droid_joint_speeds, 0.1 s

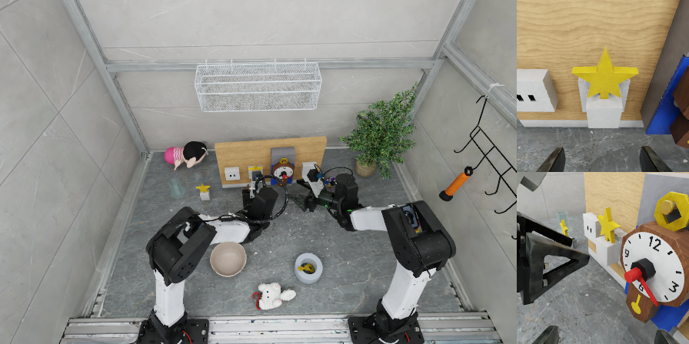R joints 15 105 47 43 -42 -11, 413 -75 138, 51 84 -21, 85 -52 0, 66. L joints -43 110 58 28 -44 -17, 436 60 125, 95 6 -30, 7 -100 0, 57. Camera -132 49 879, 65 0 -76, -1 -100 -1

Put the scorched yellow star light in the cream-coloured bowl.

[0.00, 0.00, 0.00, 0.00, 0.00, 0.00, 0.31, 0.15, 0.18, 0.13, 0.12, 0.14, 0.09, 0.39]
